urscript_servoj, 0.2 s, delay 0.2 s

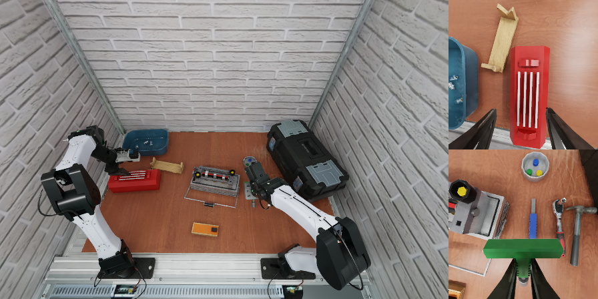R joints 28 74 47 -36 11 20, 284 -191 111, 48 4 -88, 8 -100 -1, 19. L joints 20 113 99 -74 22 105, 382 377 140, 16 -34 -93, -99 -9 -13, 62. Camera -123 -59 886, 64 0 -77, 0 -100 1
servoj([0.4834, 1.2962, 0.8222, -0.6208, 0.1895, 0.3574]) # right
rq_move(199) # right
servoj([0.3484, 1.9702, 1.7269, -1.2949, 0.3848, 1.8285]) # left
rq_move(74) # left

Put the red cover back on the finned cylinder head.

servoj([0.3983, 1.3906, 0.8280, -0.8814, -0.0092, 0.3625]) # right
rq_move(255) # right
servoj([0.3554, 2.0166, 1.7144, -1.2873, 0.3672, 1.8364]) # left
rq_move(76) # left
